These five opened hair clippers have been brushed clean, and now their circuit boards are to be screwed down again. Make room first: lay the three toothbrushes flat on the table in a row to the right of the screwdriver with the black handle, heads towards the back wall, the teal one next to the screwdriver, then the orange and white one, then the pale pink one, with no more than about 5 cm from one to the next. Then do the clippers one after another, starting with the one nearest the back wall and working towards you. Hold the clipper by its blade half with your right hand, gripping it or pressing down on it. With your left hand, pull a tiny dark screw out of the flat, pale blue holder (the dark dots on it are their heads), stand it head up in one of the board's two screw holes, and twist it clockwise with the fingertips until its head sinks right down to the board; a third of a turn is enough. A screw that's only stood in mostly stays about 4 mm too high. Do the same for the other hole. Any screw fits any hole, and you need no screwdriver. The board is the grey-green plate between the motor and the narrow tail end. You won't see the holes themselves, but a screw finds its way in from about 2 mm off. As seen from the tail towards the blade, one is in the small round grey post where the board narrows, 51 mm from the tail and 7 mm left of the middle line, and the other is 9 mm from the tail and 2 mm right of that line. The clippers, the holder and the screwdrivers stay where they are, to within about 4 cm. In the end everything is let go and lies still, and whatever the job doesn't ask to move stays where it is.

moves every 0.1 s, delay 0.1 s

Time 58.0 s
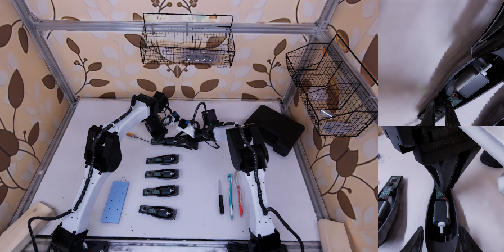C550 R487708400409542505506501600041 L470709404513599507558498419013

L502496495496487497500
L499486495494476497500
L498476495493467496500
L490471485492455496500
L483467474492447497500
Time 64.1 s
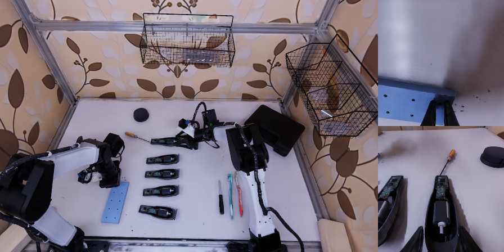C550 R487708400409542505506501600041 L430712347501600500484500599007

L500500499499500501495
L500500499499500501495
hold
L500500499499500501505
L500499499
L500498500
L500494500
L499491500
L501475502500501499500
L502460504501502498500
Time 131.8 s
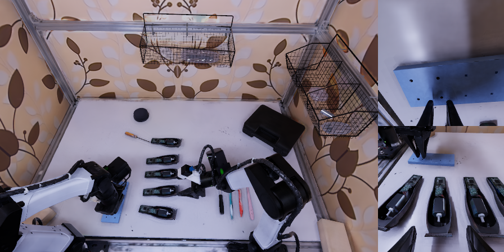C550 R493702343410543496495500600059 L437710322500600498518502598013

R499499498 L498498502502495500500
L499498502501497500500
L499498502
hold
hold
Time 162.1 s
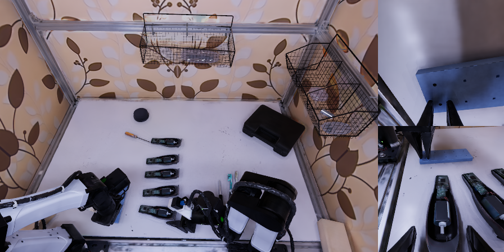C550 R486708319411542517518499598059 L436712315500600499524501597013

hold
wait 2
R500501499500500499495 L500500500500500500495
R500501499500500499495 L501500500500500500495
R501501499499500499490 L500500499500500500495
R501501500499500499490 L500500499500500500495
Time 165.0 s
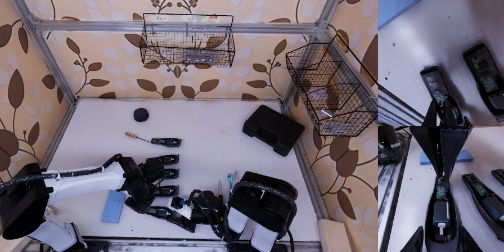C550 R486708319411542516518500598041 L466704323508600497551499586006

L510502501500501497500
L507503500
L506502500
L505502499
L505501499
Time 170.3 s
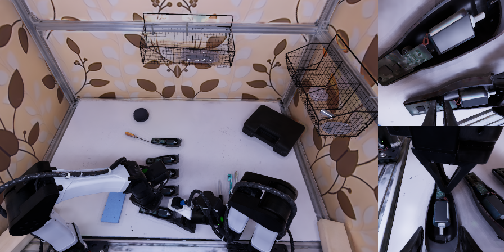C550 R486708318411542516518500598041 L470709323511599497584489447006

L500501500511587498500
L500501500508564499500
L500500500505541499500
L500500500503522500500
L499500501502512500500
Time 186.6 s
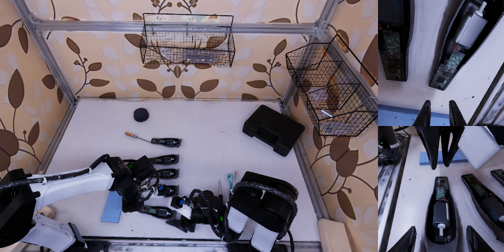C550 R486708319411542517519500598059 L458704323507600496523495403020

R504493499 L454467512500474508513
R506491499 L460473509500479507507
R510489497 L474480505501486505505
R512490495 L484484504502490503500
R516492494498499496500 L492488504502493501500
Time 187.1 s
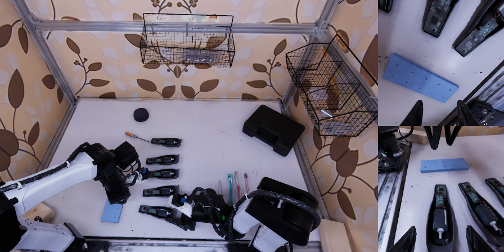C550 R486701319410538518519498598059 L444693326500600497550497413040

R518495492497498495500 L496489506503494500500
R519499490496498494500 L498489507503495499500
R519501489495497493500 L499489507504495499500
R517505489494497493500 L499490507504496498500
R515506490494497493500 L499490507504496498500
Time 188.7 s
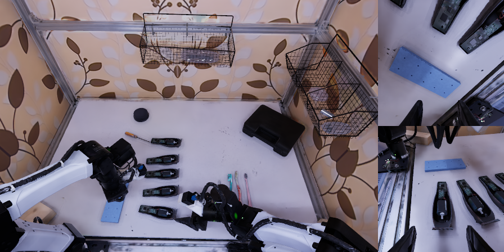C550 R495694317411542517519500598059 L442690328500600499554499416040

R499498501
R499498501
R499498501
hold
hold
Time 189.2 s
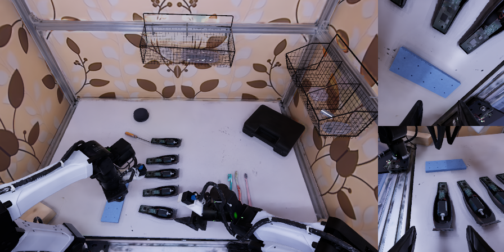C550 R495693317411542516518501598059 L442690328500600499554499416040

hold
hold
hold
hold
hold
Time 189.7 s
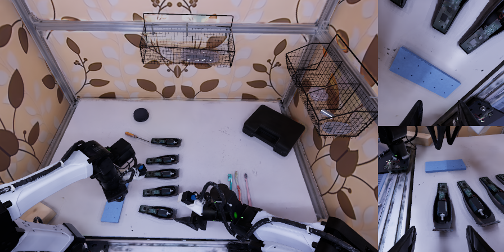C550 R495693317411542516518500598059 L442690328500600499554499416040

hold
hold
hold
hold
hold
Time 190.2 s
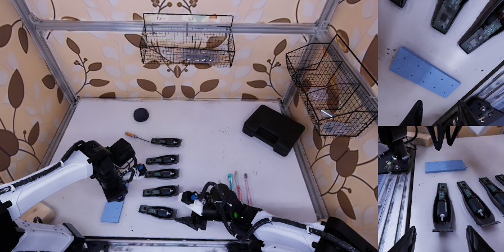C550 R495693317411542516518500598059 L442690328500600499554499416040

done
